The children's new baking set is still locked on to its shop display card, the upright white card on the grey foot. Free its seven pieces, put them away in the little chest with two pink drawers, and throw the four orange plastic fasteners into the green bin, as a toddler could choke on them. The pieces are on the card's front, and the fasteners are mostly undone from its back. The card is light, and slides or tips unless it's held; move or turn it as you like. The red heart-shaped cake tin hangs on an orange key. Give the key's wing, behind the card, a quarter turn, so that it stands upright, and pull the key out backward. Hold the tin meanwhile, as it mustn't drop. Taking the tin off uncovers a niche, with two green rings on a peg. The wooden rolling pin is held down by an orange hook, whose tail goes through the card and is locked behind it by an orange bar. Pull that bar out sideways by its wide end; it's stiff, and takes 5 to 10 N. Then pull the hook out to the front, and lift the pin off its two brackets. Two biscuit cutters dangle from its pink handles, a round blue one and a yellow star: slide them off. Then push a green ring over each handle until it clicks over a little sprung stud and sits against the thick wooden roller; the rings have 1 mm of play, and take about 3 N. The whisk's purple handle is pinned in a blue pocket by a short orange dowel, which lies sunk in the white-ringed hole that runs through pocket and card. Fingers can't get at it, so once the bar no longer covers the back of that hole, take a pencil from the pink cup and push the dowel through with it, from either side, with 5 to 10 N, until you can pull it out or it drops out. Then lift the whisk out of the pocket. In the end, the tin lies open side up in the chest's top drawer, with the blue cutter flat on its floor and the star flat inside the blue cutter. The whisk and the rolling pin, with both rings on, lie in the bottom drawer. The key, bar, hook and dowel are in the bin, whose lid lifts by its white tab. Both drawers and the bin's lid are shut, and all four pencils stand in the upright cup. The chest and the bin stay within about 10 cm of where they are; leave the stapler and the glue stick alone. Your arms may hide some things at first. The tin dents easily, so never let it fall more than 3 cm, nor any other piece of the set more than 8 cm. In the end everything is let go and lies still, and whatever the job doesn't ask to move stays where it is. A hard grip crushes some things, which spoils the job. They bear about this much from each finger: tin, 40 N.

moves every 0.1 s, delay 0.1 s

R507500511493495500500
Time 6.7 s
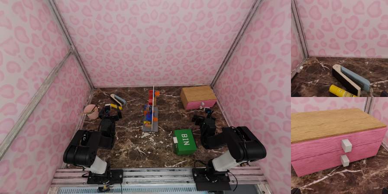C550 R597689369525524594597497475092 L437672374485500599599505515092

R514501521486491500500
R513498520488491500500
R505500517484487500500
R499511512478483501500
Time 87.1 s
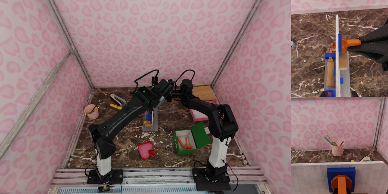C550 R513649383400501505505503600006 L509639365503572570600501495028

hold
L499506508
L498511515
L498514519500499500500
L500515513
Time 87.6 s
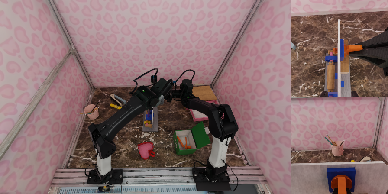C550 R513649383400501505505503600006 L508638368502570571600501496028

L504517509
L504517507497502500500
L503517507497502500500
L503517507497502500500
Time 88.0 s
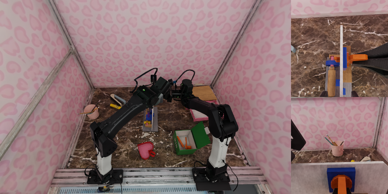C550 R513649383400501505505503600006 L507641372501570572600501497028

L503517505497502500500
L504516504497502500500
L504516504497502500500
L504515504497502499500
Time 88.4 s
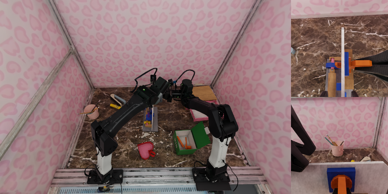C550 R513649383400501505505503600006 L507643375501570572600501497028

L503514501497502499500
L503512499497502500500
L503510498497502500500
L503508497497502500500
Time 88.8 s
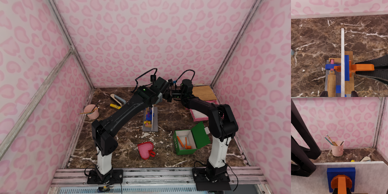C550 R513649383400501505505503600006 L507645376501570572600501497028

L503509497497502499500
L502508498497501500500
L502506498
hold
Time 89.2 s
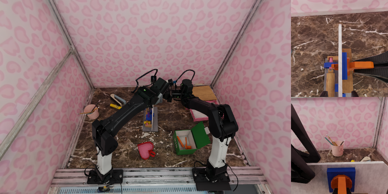C550 R513649383400501505505503600006 L508646376502571570600501496028

hold
hold
L499499499
hold
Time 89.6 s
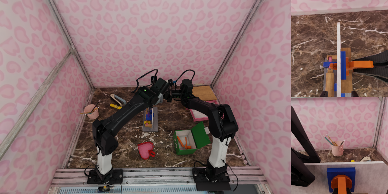C550 R513649383400501505505503600006 L508647376502572570600501495028

L500498500
L500498500
L500498500
hold
